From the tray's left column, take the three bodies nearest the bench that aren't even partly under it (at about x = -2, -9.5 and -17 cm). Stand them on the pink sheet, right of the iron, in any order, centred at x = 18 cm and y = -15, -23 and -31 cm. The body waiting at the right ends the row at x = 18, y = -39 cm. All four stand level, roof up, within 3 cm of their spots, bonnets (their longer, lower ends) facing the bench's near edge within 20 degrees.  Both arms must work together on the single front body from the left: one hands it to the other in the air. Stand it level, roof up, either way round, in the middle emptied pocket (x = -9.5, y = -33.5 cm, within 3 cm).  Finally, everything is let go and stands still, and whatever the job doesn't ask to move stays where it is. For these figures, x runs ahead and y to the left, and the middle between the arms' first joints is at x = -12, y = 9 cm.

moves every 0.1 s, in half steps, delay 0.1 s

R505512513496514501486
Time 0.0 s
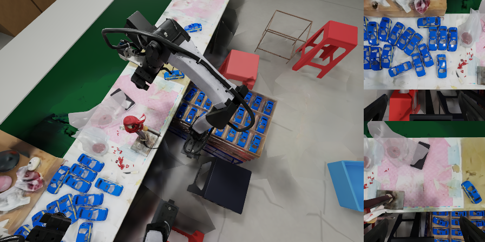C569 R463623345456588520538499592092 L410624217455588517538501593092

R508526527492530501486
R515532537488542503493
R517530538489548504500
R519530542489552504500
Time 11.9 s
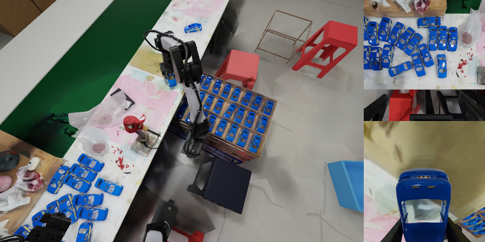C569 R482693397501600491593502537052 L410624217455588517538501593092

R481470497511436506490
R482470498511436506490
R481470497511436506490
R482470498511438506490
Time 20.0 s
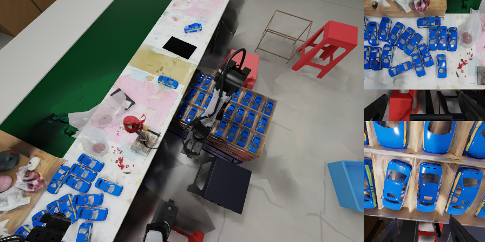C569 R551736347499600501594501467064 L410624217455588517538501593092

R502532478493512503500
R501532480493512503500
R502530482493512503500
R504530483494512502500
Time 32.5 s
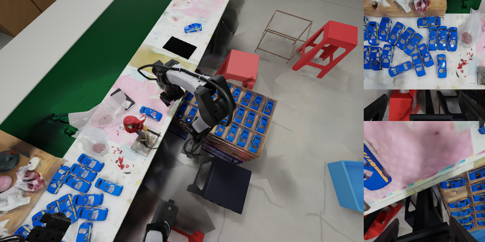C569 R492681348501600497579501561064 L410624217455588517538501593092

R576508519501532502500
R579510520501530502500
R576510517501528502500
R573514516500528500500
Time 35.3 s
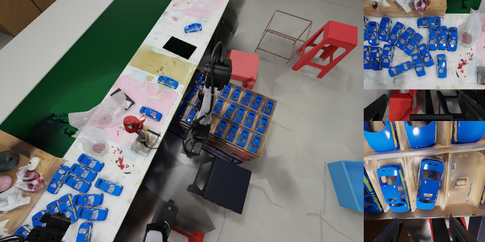C569 R534736353498600500585502448064 L410624217455588517538501593092

R504528490496516501500
R505526491496516501500
R505524491496514501500
R504524490496514501500
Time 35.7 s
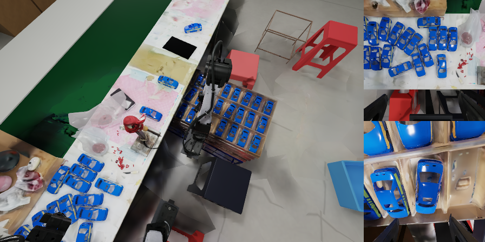C569 R534739353498600500582502443064 L410624217455588517538501593092

R505524491496514501500
R505520491494512502500
R503514492496510501500
R504510500498508501500
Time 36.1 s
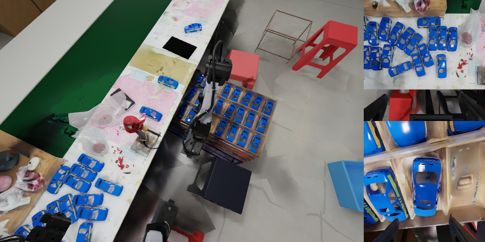C569 R534741352498600499580501440064 L410624217455588517538501593092

R504508500498506501500
R504508499496506501500
R504506499
R504506499
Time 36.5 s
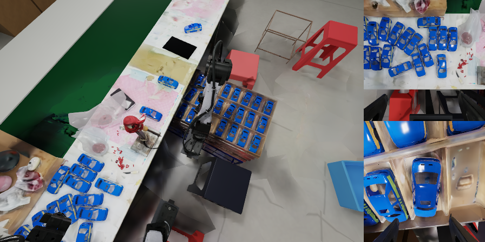C569 R534742352498600499579501439064 L410624217455588517538501593092

R503506503
R504504505
R501502504
hold
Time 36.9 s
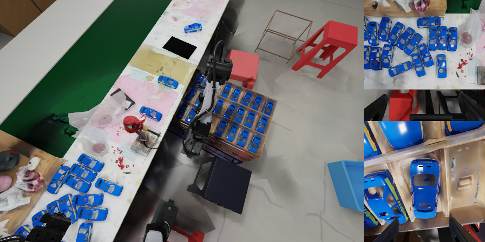C569 R535742352498600499578501437064 L410624217455588517538501593092

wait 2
R500516500
R499532498
R499528496
R501526497
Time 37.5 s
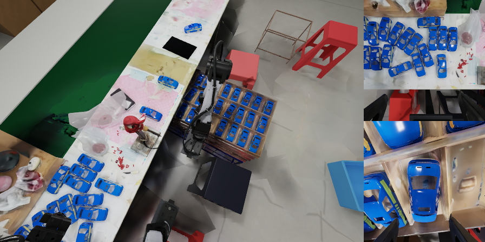C569 R534746351497600497578500437064 L410624217455588517538501593092

R501524504
R501526502
R499520498
R501514502
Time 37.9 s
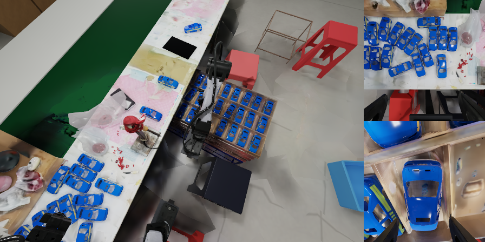C569 R535750351497600497578500437064 L410624217455588517538501593092

R501514504
R501516504
R501516502
R500514500
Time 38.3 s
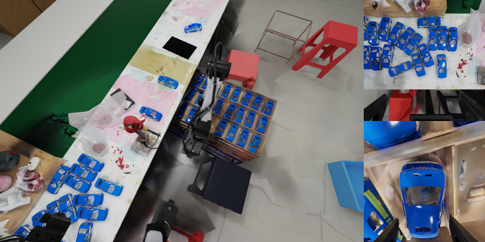C569 R535753351497600498578500437064 L410624217455588517538501593092

R501508502
hold
hold
hold
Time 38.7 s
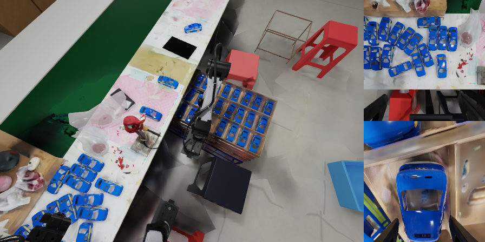C569 R535754351497600498577501437064 L410624217455588517538501593092

hold
hold
hold
hold
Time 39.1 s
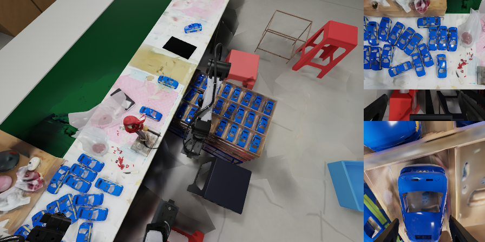C569 R535754352498600498577501437064 L410624217455588517538501593092

R499500496500498500480
R499500496500498500480
R499500496500498500491
R498500494500498500494
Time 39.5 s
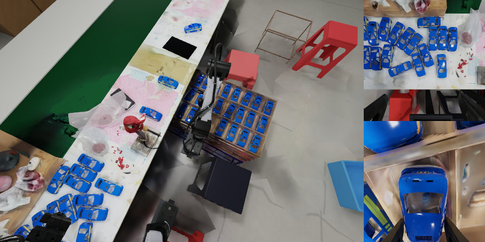C569 R535754352498600499578501437050 L410624217455588517538501593092

R498500494500498500494
R498500494498498501494
R498472494498500501482
R499442496
